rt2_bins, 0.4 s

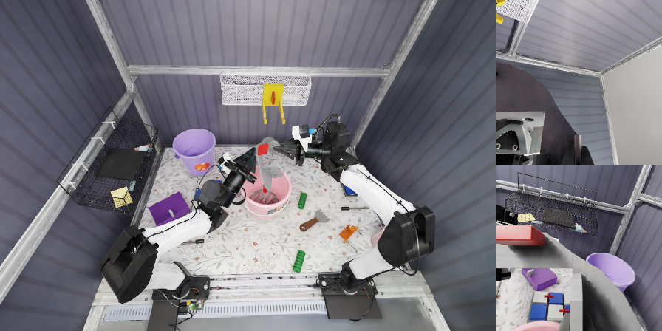R 355 -45 384, 18 98 -4, 96 -16 22, 7. L 314 41 406, 71 -54 45, -8 57 82, 5. Camera -141 71 878, 64 -2 -76, -2 -100 1

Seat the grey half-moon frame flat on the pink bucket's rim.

0 128 128 128 129 128 129 255 128 128 128 128 128 128 188
